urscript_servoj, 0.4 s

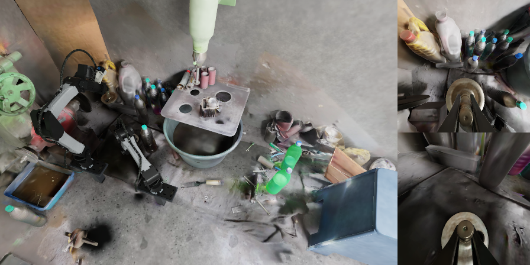R joints 57 156 70 51 24 15, 342 184 57, 74 41 -53, 49 -87 1, 20. L joints 5 78 78 -47 4 5, 373 245 461, 68 0 -73, -1 -100 0, 17. Camera -377 -610 1354, 56 21 -80, 34 -94 -1
servoj([0.9990, 2.7256, 1.2248, 0.8829, 0.4148, 0.2680]) # right
rq_move(201) # right
servoj([0.0929, 1.3586, 1.3612, -0.8252, 0.0653, 0.0786]) # left
rq_move(209) # left

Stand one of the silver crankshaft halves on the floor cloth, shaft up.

servoj([0.9984, 2.7309, 1.2385, 0.8937, 0.4122, 0.2541]) # right
rq_move(166) # right
servoj([0.0945, 1.3579, 1.3635, -0.8212, 0.0673, 0.0784]) # left
rq_move(255) # left
